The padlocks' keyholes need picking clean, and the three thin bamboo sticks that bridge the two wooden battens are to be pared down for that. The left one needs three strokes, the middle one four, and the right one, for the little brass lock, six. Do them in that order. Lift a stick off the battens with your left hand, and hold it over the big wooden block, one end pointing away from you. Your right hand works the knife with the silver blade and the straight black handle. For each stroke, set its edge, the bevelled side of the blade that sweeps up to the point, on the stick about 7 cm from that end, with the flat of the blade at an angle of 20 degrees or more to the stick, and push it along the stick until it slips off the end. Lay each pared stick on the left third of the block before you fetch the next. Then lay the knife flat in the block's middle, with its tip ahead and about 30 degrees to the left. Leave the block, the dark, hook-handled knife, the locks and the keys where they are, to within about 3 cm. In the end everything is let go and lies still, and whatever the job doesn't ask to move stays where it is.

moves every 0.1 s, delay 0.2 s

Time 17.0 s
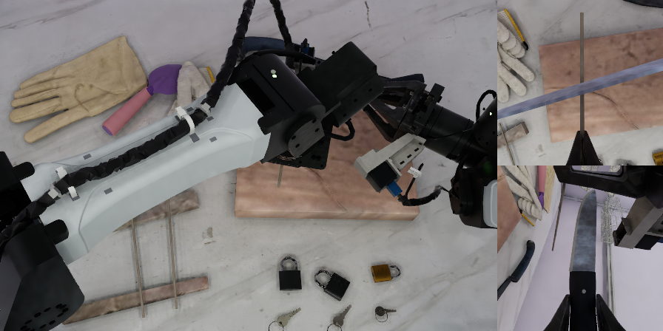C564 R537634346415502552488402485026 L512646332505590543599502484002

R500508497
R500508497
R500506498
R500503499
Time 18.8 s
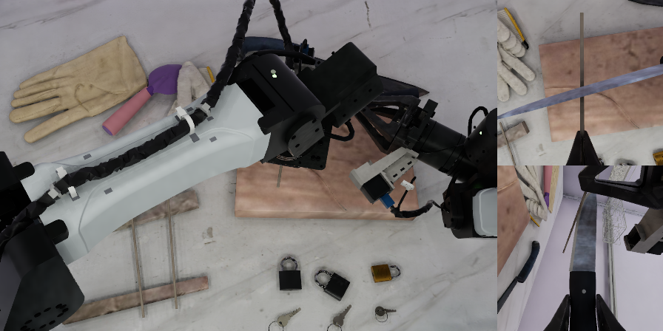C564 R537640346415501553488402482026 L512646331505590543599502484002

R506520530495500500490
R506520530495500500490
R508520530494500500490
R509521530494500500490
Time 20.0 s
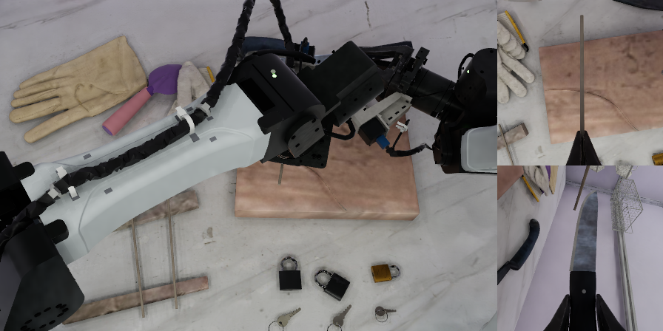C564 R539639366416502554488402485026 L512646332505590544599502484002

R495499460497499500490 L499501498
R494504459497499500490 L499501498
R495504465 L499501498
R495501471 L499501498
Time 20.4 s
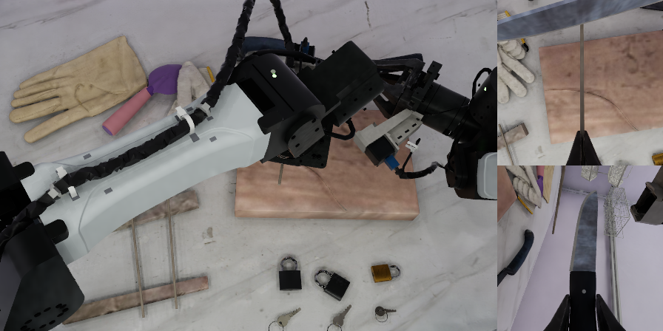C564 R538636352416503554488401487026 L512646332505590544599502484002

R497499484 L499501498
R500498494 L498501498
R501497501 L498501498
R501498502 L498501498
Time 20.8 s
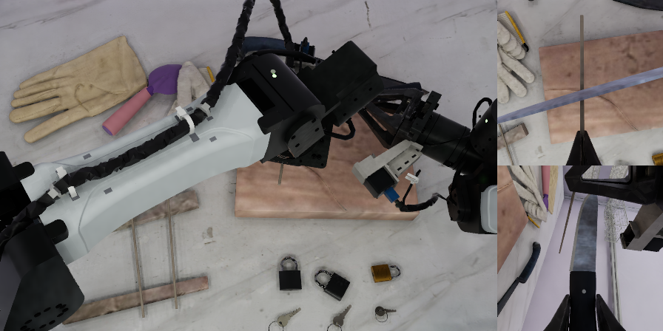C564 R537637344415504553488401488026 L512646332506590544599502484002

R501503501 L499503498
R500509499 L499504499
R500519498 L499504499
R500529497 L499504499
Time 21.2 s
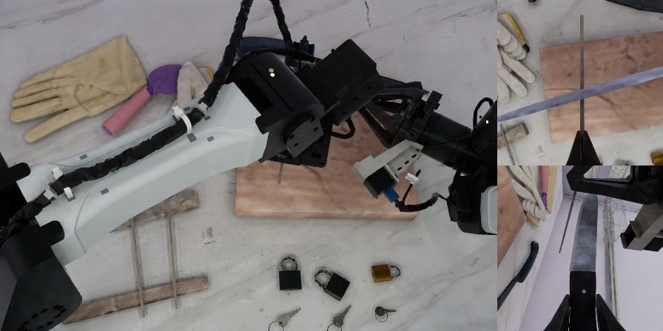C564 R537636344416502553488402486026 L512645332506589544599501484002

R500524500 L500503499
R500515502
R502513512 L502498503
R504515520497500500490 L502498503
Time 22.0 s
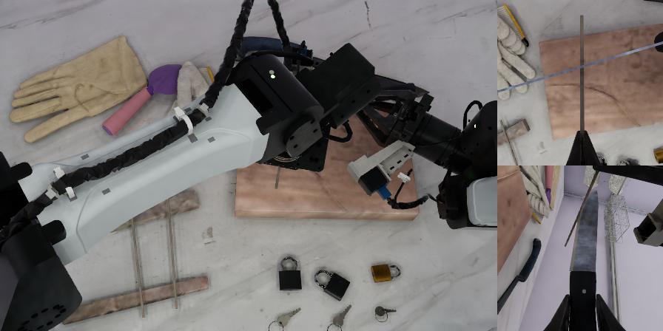C564 R537643350415501553488402482026 L511647331505591542599502483002

R507520529495500500490 L502498503
R508520529494500499490 L502498503
R509521529494500499490 L501498503
R509521528493500500490 L501499502
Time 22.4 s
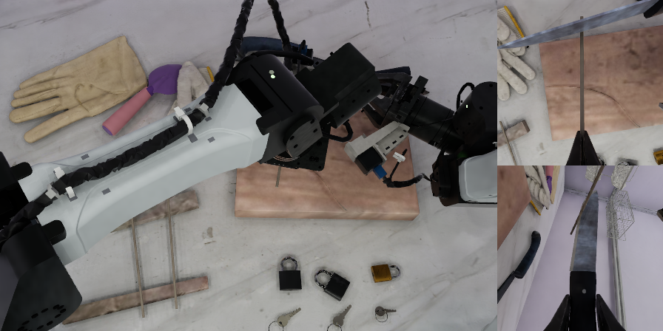C564 R537644359415500553488403481026 L512646331505590543599502484002

R508521520493499500490
R507500516493499500490
R506478515495499500490 L498503498
R505476512497499500490 L498503498
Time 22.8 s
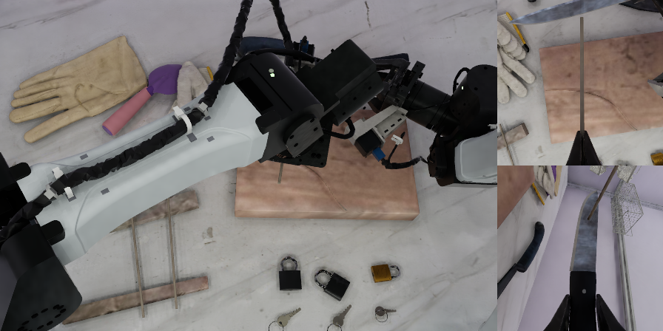C564 R539647366416502554488402484026 L512645332506589544599501484002

R505480507 L499503498
R505493503 L499503498
R505502502496499500490 L499503498
R505501502497499500490 L499503498
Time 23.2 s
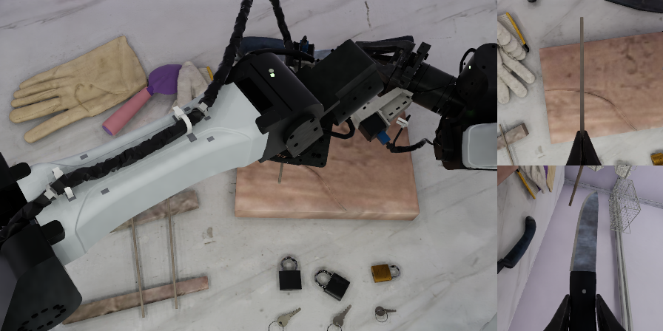C564 R539641369416502554488402484026 L512645332506589544599501484002

R504500502 L499503498
R503498502 L499503498
R501497501 L499503498
L499502498
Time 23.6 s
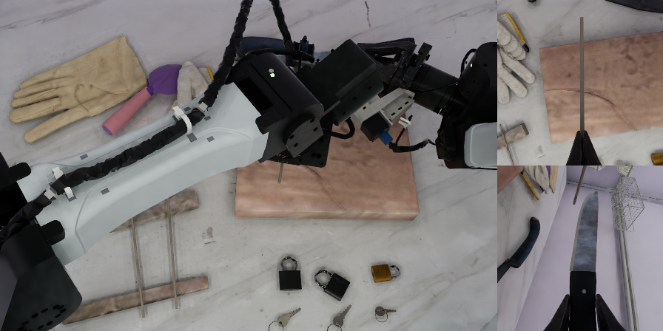C564 R540642369416504554488402487026 L512645332506589544599501484002

L499502499
L500502499
L500502499
L501502499
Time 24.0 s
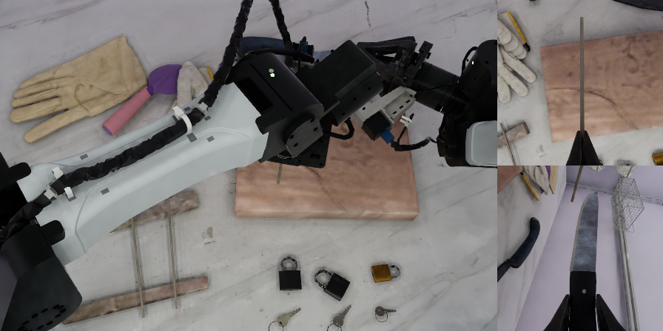C564 R540642369415504553488402487026 L512646332505590544599502484002

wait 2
L494513502503498499499
L487525506506495499499
L481534508509493499499
L482525516514491496499
L486512522518491492499
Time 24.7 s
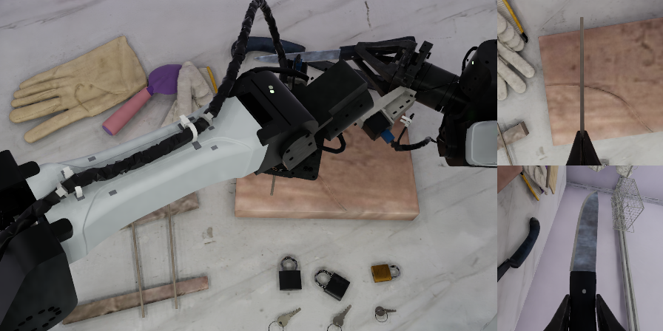C564 R540642369415504553488402487026 L507658329500591541599507485002

L492499523518492491499
L495495522517492491499
L497494520516493492499
L495496517514493493499
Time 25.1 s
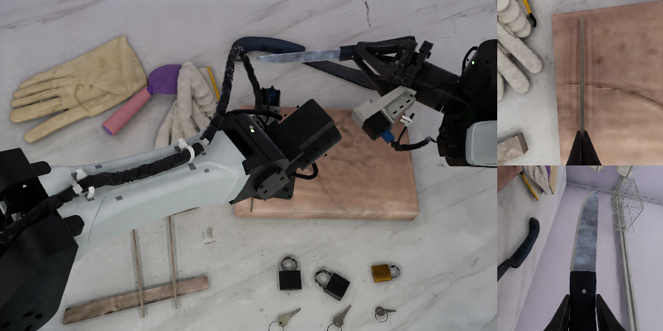C564 R540641369415504553488402487026 L502667332499587549599507491002

L493496515513494495499
L494493515512494495499
L496490513510495495499
L497489512509496495499
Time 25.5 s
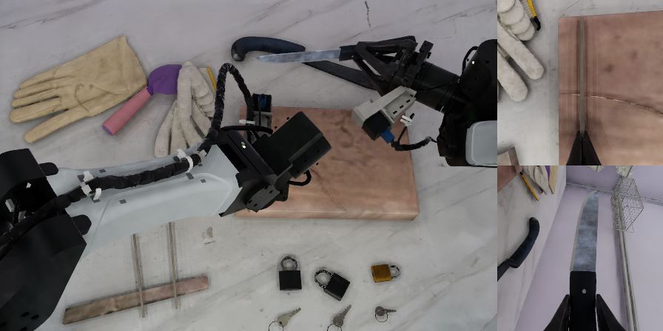C564 R540641369415504553488402487026 L501672334499584555600505495002

L497492509507496496499
L496495508506497497499
L495498506505497498499
L495499505505497499499
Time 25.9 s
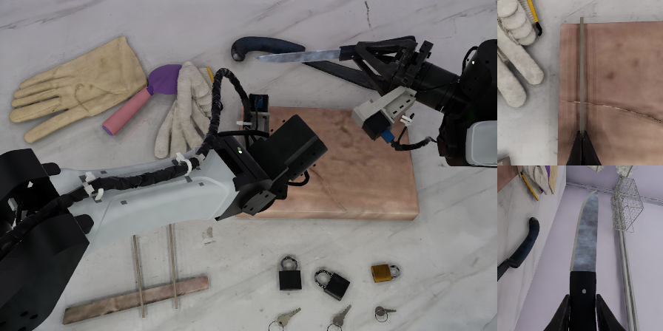C564 R540641369415504553488402487026 L501672335500582558600502496002

L494499504504497499499
L494499503503497500499
L493499503502498500499
L493499502502498500499
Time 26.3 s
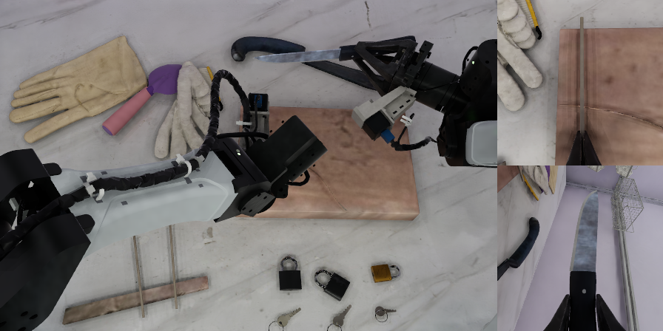C564 R540641369415504553488402487026 L501672336501580559600501497002

L494499502502498500499
L494499502
L494499501
L494499501
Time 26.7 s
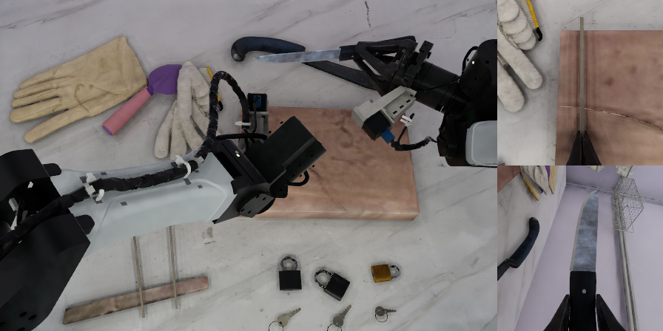C564 R540641369415504553488402487026 L501672337501580561600501497002

L496500500
L498499500
hold
hold
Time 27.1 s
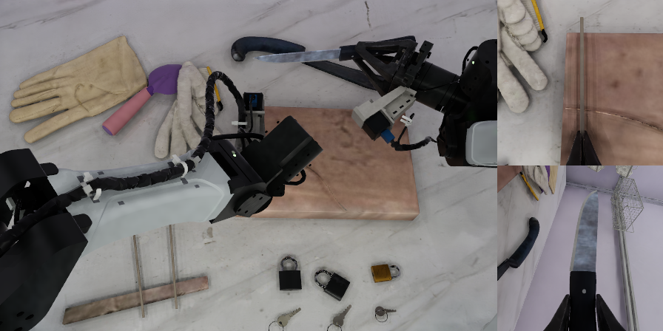C564 R540641369415504553488402487026 L500672337500579561600501499002

L500500499500500501514
L500500499500500501513
L500500499500500500510
hold
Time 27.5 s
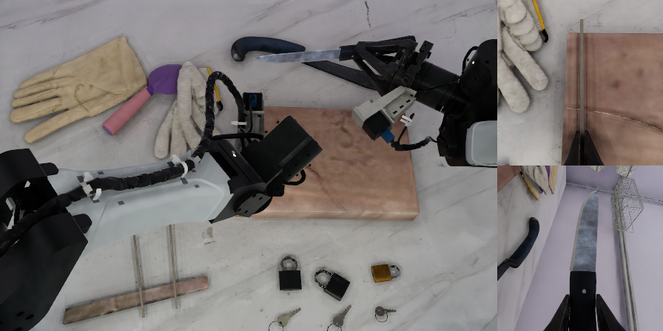C564 R540641369415504553488402487026 L500672337500579561600501499014

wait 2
L501495499
L501489499
L501481499
L502472500
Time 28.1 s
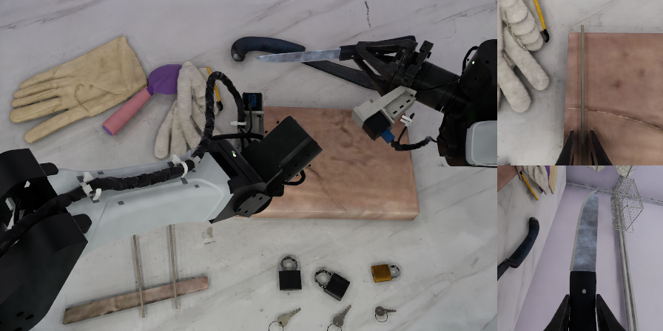C564 R540641369415503553488402487026 L499672337499579561600502499015

L497467495501499498500
L493464489502498496500
L483472480502497496500
L475485474501495498500
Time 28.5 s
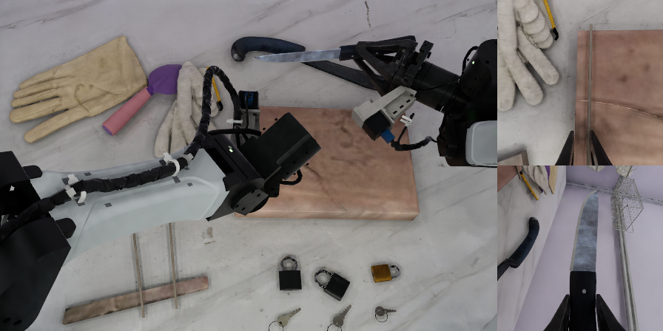C564 R540641369415503553488402487026 L496666335497580559600503500015

L471497469500495500500
L482499477500496499500
L482498477501496498506
L481495477501496497506
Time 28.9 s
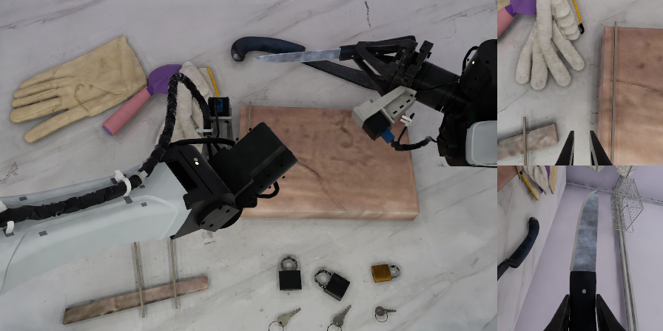C564 R540641369415503553488402487026 L486663326494581558600504505015

L476496471501495498500
L484495479501496498500
L483498478501496498500
L479502476501495499500
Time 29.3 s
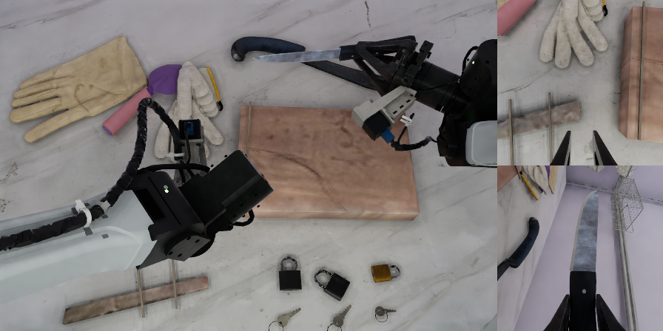C564 R540641369415503553488402487026 L478663317493581558600502509020

L472505470500495499500
L481502478501496499500
L481505480501496499505
L482509480501496499505
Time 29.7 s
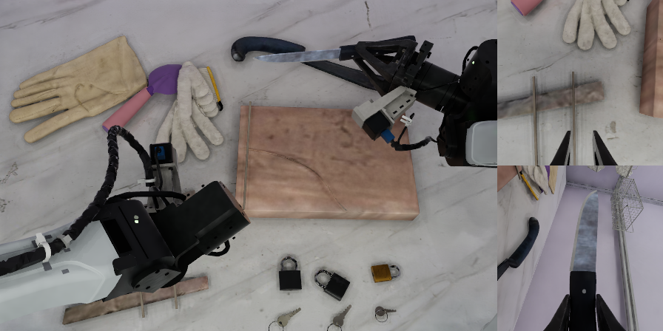C564 R540641369415503553488402487026 L470664309491582557599502514020

L480513478500496500500
L483510481500496499500
L491506489501497499500
L492505491501497499500
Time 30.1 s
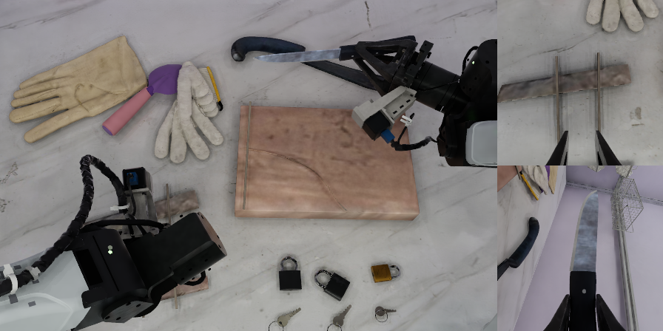C564 R540641369415503553488402487026 L463668302488582556598502518025

L494505492
L494505491501498500500
L495504493
L496504494
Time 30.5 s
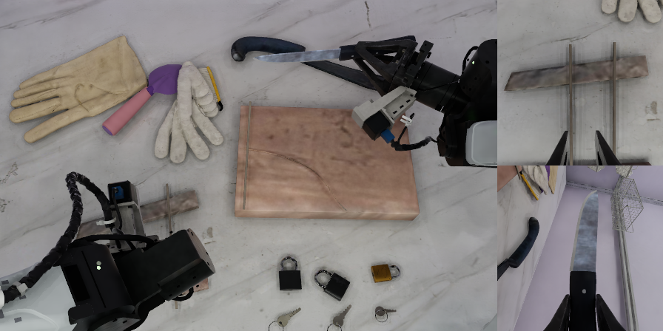C564 R540641369415503553488402487026 L460670299488582555598501521025

L495504494500499501500
L496504494
L496504494
L497503496
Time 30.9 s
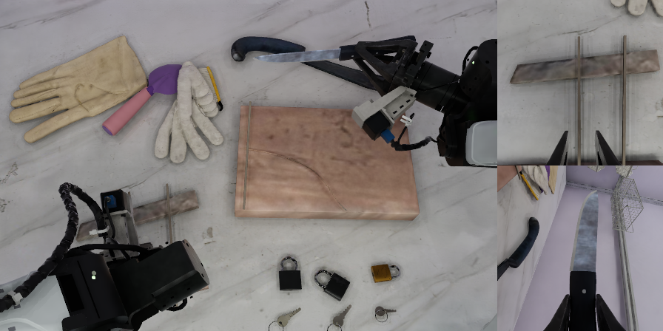C564 R540641369415503553488402487026 L458671297487582555597501522025

L499501498
hold
hold
hold
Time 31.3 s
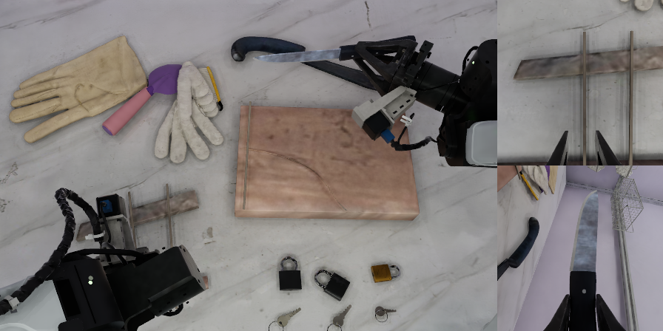C564 R540641369415503553488402487026 L457672296487583555597501523025

L502507499
L503512500501500501500
L503516500
L504515501
L505512502
L506510503
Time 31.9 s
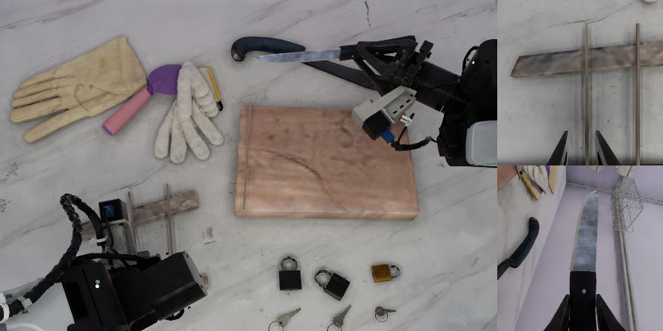C564 R540641369415503553488402487026 L457675296485582555597503523025

L505510502
L504511502
L504511502
L504509502
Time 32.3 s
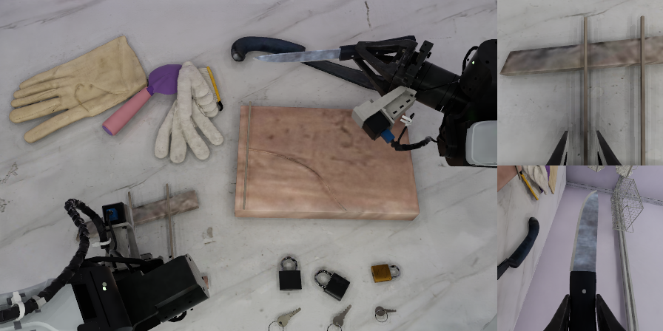C564 R540641369415503553488402487026 L457678296485582555597502523025

L504506502
L503503501
L502503501
L501503500
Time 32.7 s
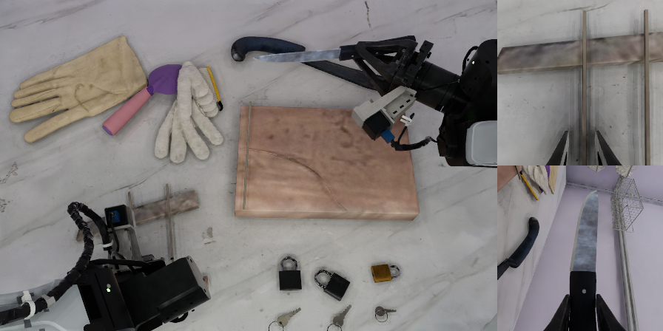C564 R540641369415503553488402487026 L458680296486582555597501523025

L501503500
L501502500
L500502499
L500502499
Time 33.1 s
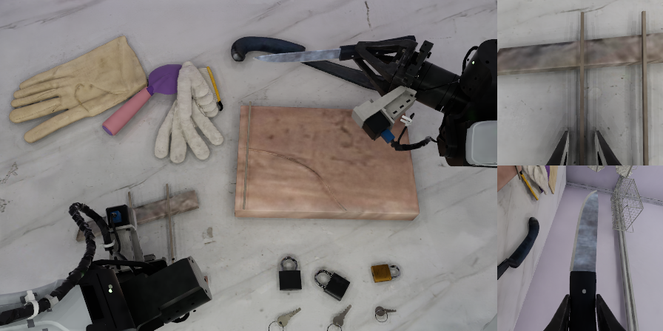C564 R540641369415503553488402487026 L458680297486581556597501523025

L499502498
L499502498
L499502498
L499502498
L500502498
L500502498
L500502498
L500501498499500501476
L500501498499500500476
L500500498498500500492
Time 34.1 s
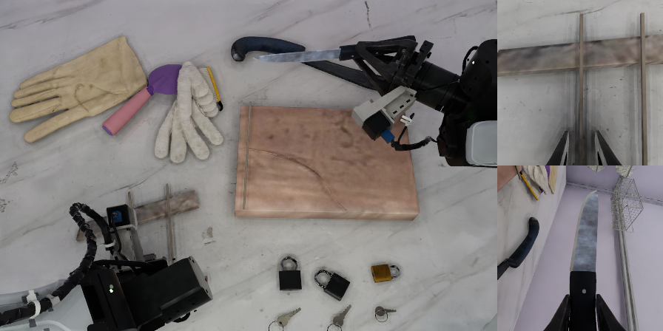C564 R540641369415503553488402487026 L458680297485581557597501523009

L501501498
R499497495 L501487498
R498494489 L502473498
R497491481 L508460503498501499499
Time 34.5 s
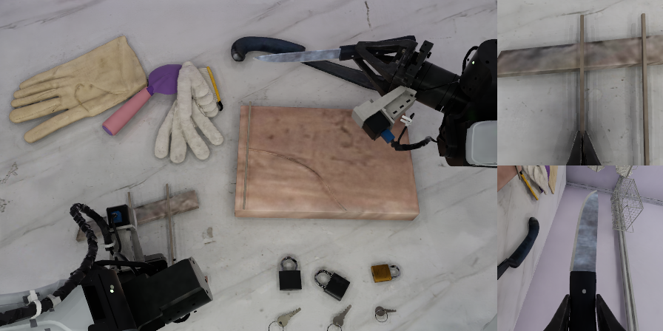C564 R540641369415503553488402487026 L458680297485581557597502523002

R496493475 L516451510500502498499
R495497475497500499490 L518451513501503499499
R494501474497500499490 L521458517500505500499
R493506473496500499490 L523464520499507502499
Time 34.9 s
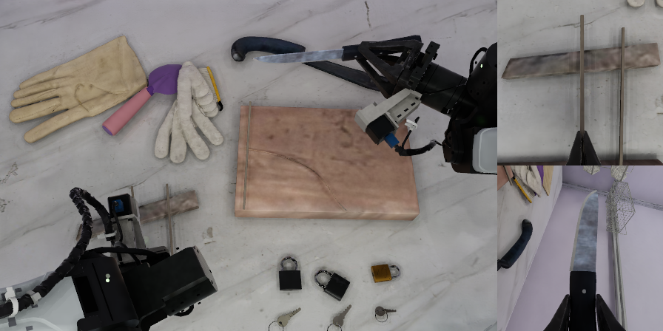C564 R540635363415502553487402483026 L463669298488583555598500521002

R493510471495500499490 L528467524499508502499
R494512473494501499490 L531470526498509502499
R494511474495501499490 L533471526499510501499
R493512475495501499490 L533470527499510500499
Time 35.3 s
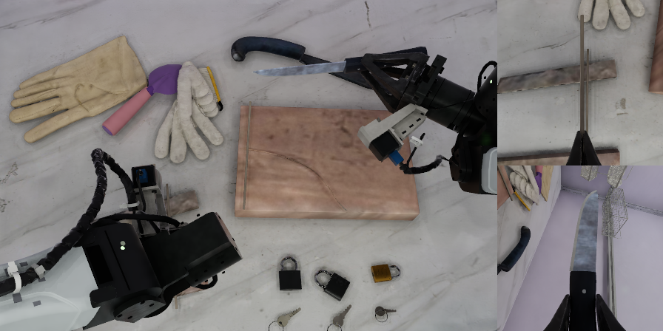C564 R539633355415502553486402483026 L471661303490584553599502515002

R493513479495501499490 L534472527499510500499
R494514482495501499490 L535473528499509500499
R496514485495501499490 L536474529499509500499
R496514490494501499490 L536476529499509500499
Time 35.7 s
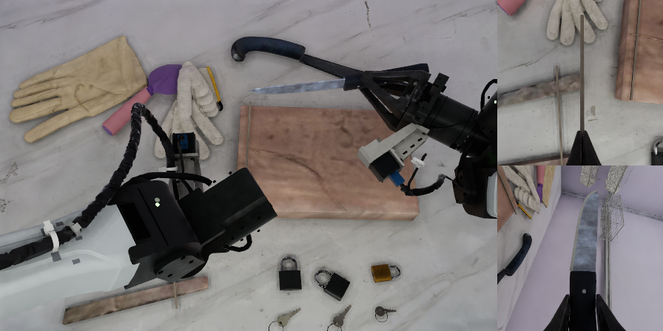C564 R538632347415503553486403482026 L482656311495586550600503506002

R497514494494501499490 L536478529500509499499
R497514497494501500490 L535479529500509499499
R497516498494501500490 L535480529500509499499
R497516498494501500490 L532480528500509499499
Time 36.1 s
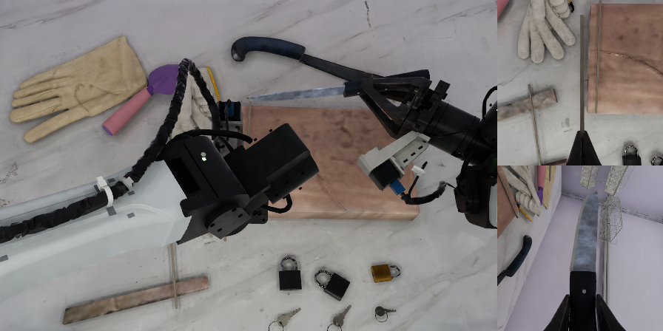C564 R538632345416503553485403482026 L495653318499588548600503498002

R497516498494501500490 L528481525500508499499
R498514498494501500490 L521482521501507500499
R499510500496501500490 L515483517501505500499
R500507501 L511484515502504499499
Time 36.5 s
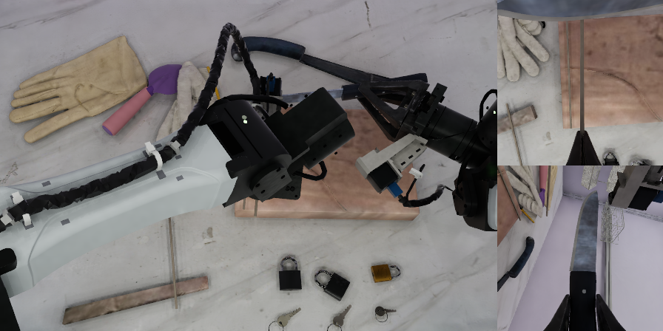C564 R537634345416505554485402484026 L505651325502589545599502490002

R500505500 L509484515502503499499
R500504500 L509484515502502498499
R500502500 L509483515503502498499
R500500500 L508484514503502498499
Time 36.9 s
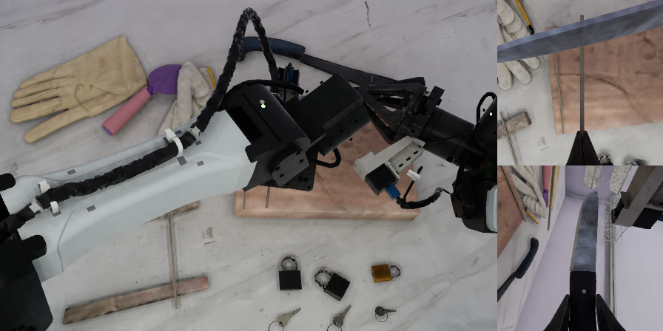C564 R537636345416506555485402487026 L509650327503590543599503487002

L508484514503502498499
L508484514503502498499
L507484514503501498499
L504484512503501498499
